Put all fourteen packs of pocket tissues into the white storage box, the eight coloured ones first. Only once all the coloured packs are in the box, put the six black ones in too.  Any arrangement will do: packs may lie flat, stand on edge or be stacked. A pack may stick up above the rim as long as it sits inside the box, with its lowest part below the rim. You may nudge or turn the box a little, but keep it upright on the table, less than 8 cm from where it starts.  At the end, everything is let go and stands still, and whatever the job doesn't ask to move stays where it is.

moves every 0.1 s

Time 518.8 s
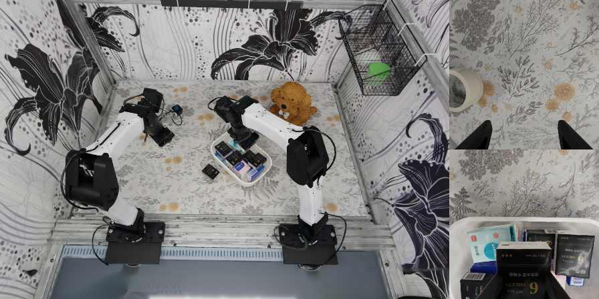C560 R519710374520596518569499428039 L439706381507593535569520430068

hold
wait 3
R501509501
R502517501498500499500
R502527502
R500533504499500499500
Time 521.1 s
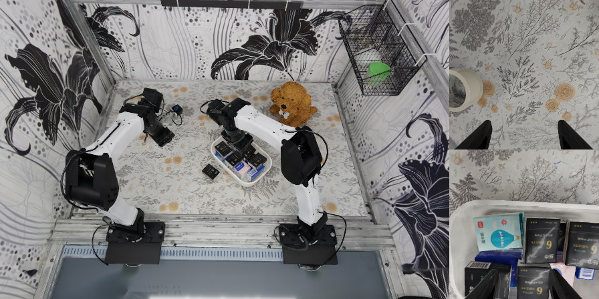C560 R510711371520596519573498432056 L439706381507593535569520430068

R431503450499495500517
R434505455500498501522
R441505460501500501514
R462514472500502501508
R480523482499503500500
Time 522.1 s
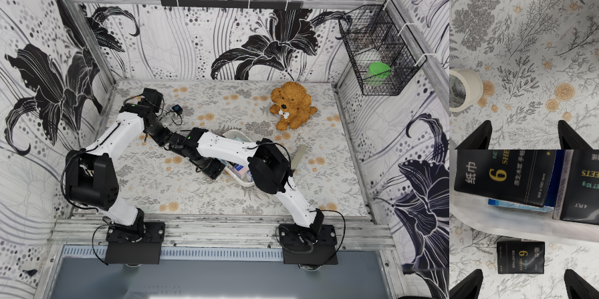C560 R485724355520596521578498437083 L439706381507593535569520430068

R497501498
R498500497
R499500497
R499499497
R499499497
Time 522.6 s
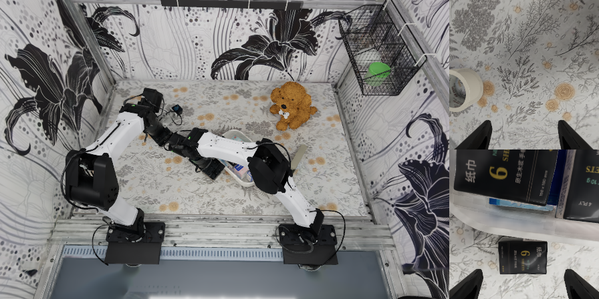C560 R485725355519596521577499436083 L439706381507593535569520430068

R499499498
R500498499
R500498499
hold
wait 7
R500506501
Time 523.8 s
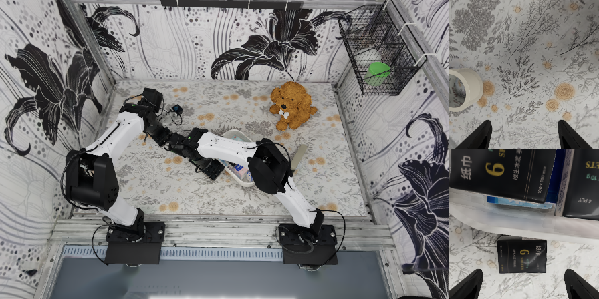C560 R485725354519596520577498436083 L439706381507593535569520430068

R500513502500499500500
R499522503
R497527503
R496526504
R495523504
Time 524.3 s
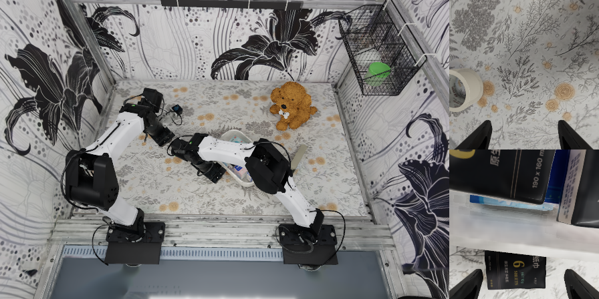C560 R486731354519596519577498436083 L439706381507593535569520430068

R494517504
R496513504
R497512503
R499512502
R500512501
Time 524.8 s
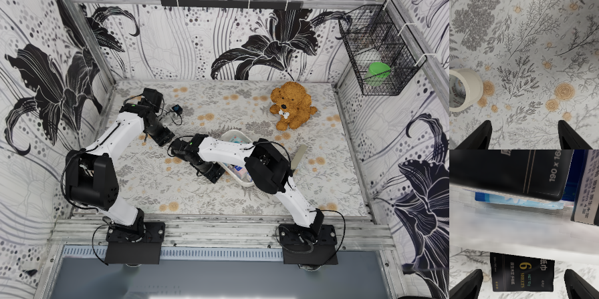C560 R485732355517596521577500436083 L439706381507593535569520430068

R500512501
R501511501
R501507501
R501503501
hold
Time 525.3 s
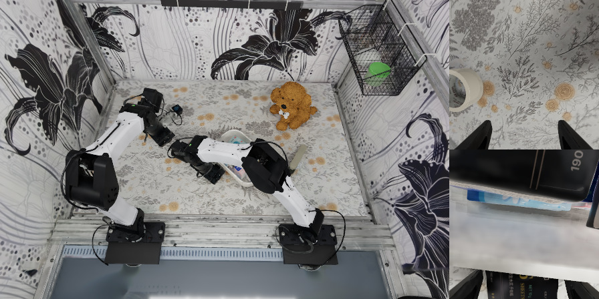C560 R485735355518596520577499437083 L439706381507593535569520430068

hold
hold
hold
R500500500501500499465
R500500500501500499465
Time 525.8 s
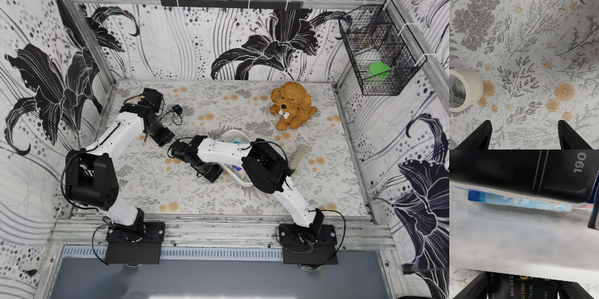C560 R485735355518596520577499437062 L439706381507593535569520430068

R500499500501500500481
R500499500501500500492
R500500500501500500492
R500499500501500500492
R500490500
R501480501
R501455501
R499431501
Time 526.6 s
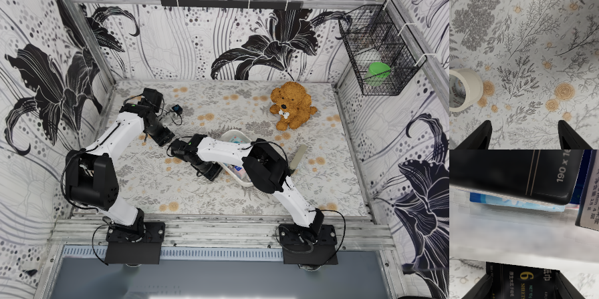C560 R484731355519596520577498437056 L439706381507593535569520430068

R504420500
R515421497
R535439491500502497490
R546451490500502497490
R561470490502504498490
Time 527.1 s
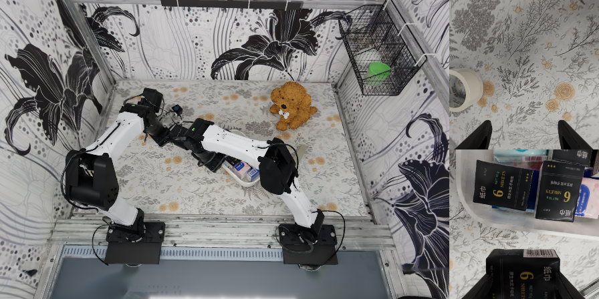C560 R491711353520596520576497436056 L439706381507593535569520430068

R569485491503506499490
R569496494505507501490
R561499498507507505490
R542498502508506506490
R526495504508504507490
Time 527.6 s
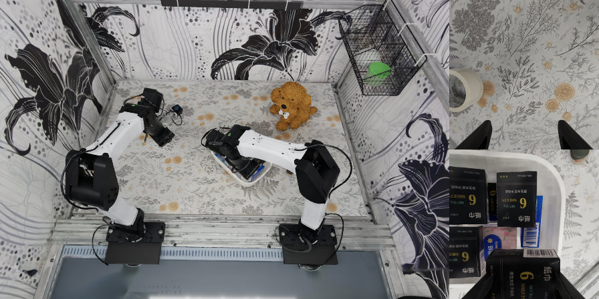C560 R520713348526595517569494428056 L439706381507593535569520430068

R506492507507502507490
R500493506505501506490
R496491506504500505490
R498491504503500504490
R499491503503500503490
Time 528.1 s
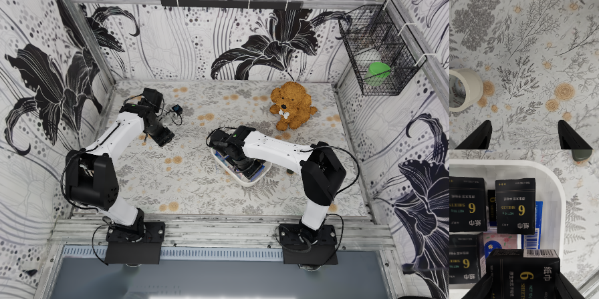C560 R520713349524595520568498427056 L439706381507593535569520430068

R499491503503500503490
R500491502503500503490
R500493502
R500497501
hold
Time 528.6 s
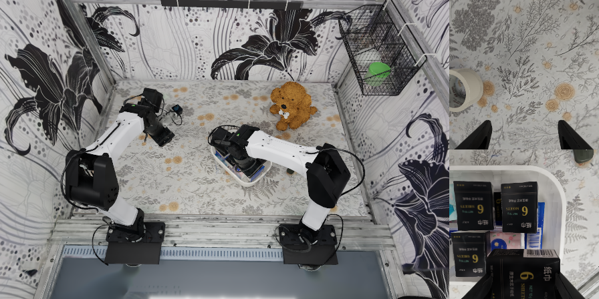C560 R520711350521595522568502427056 L439706381507593535569520430068

hold
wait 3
R501508500500499499490
R501515500502498499490
R500522500502498499490
R498525502503498500490
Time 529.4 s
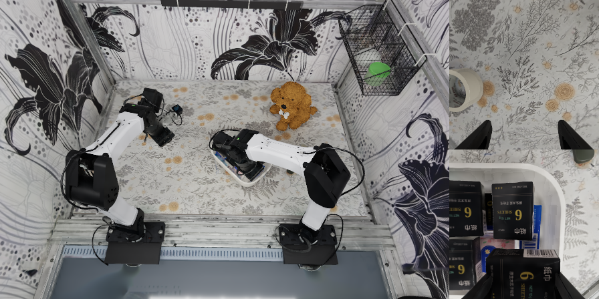C560 R522716349523595523569501427056 L439706381507593535569520430068

R495520504503499502490
R494517503503499502490
R493511503502499501514
R494507502501499501514
R495504501501499500510
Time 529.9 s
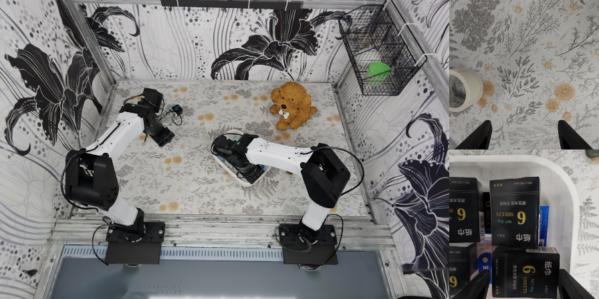C560 R522720350521594526569505428068 L439706381507593535569520430068

R496504500
R497504499
R498505498
R498494498
R500484498
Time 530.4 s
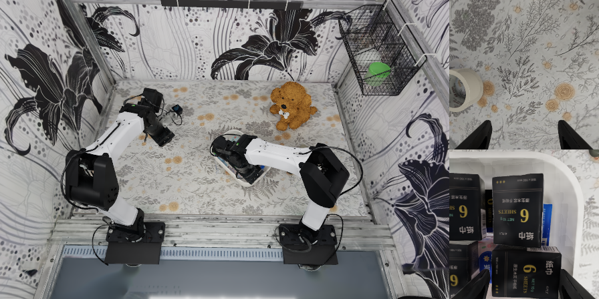C560 R521720350521594526570504428069 L439706381508593535569520430068

R504468495
R507455492
R514452485
R521453479500502501500
R529464472
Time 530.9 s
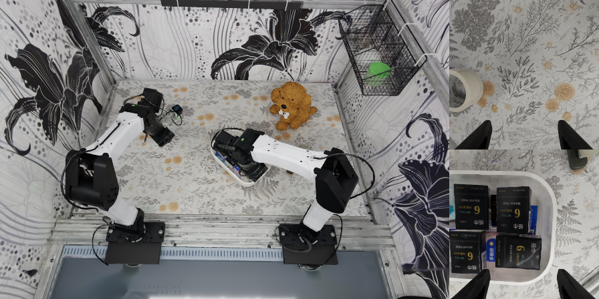C560 R523708347520594527570505429069 L439706381508593535569520430068

R533472468
R532483469499502499500
R530491471498501498500
R520496481
R512497489
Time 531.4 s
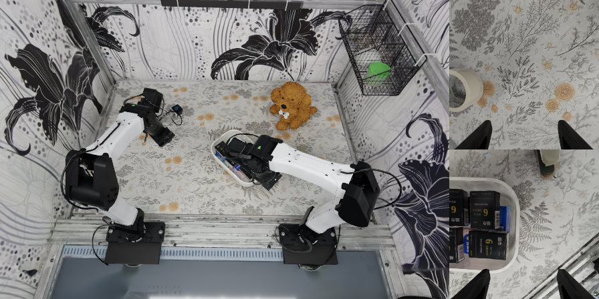C560 R532703338521594527571504430069 L439706381508593535569520430068

R506497494
R505496495
R505497495
R504497496
R503497497
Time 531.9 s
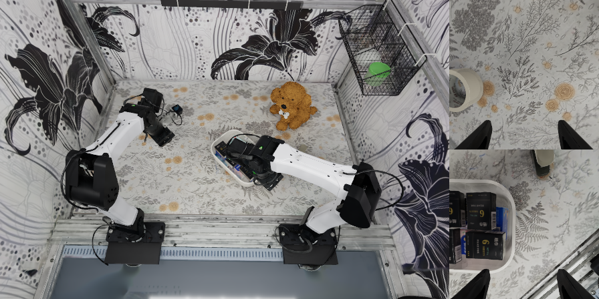C560 R533702337522594526570504429069 L439706381508593535569520430068

R501499498
hold
hold
hold
hold
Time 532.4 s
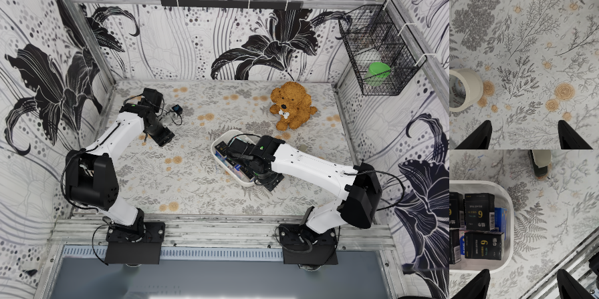C560 R534702337522594526570504428069 L439706381508593535569520430068

hold
hold
hold
hold
hold
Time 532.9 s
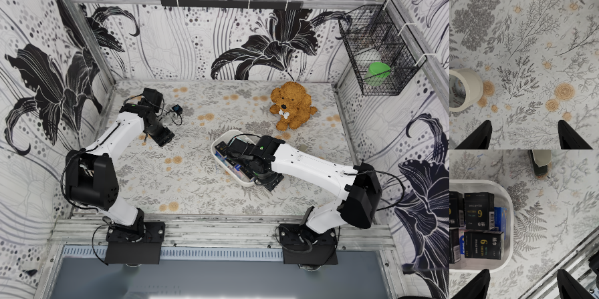C560 R534702337522594526570504428069 L439706381508593535569520430068

hold
hold
hold
hold
hold
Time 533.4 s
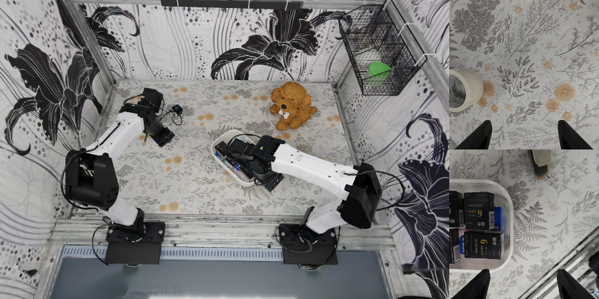C560 R534702337522594526570504428069 L439706381508593535569520430068

done
